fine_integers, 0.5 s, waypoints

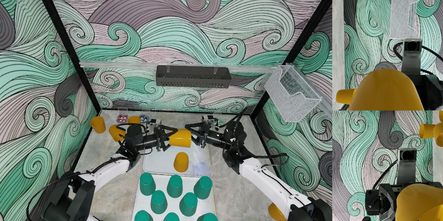R 360 -37 314, 37 93 -4, -2 -4 -100, 35. L 359 15 268, 33 -94 -2, 2 -1 100, 72. Camera -46 39 852, 69 3 -72, 5 -100 1
35990,-3736,31381,-15899,3087,-2906,3490,35864,1482,26790,15672,2778,2501,7214

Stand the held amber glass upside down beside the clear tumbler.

28085,-19382,27016,-20598,5274,-3704,3560,38125,7436,23740,21260,1215,3514,3168
